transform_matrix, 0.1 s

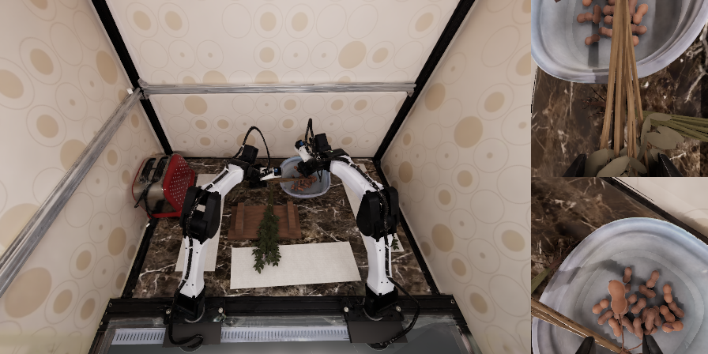R 537 -109 160, 53 29 -80, 55 -83 6, 34. L 499 59 117, 36 -49 -79, -92 -6 -38, 49. Camera -127 67 896, 64 -1 -77, -1 -100 0
right matrix: 0.643 0.553 0.530 0.537 0.473 -0.831 0.293 -0.109 0.602 0.062 -0.796 0.160; gripper: 0.034
left matrix: -0.139 -0.922 0.361 0.499 -0.868 -0.062 -0.492 0.059 0.477 -0.382 -0.792 0.117; gripper: 0.049

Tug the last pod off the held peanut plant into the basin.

right matrix: 0.553 0.593 0.586 0.547 0.554 -0.787 0.273 -0.094 0.622 0.174 -0.763 0.148
left gripper: 0.012
